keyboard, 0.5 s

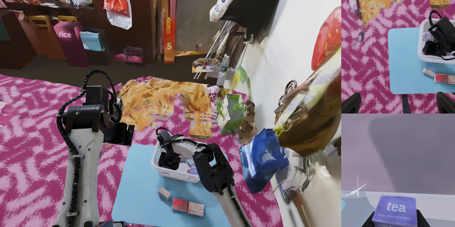R 9 905 440, -16 99 -4, 96 15 -25, 44. L -170 531 376, 6 90 44, 99 -1 -12, 94. Camera 934, 2 73 68, 100 -3 0

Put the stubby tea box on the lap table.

R> a4 r66 w12 i5 q1 j3 x3
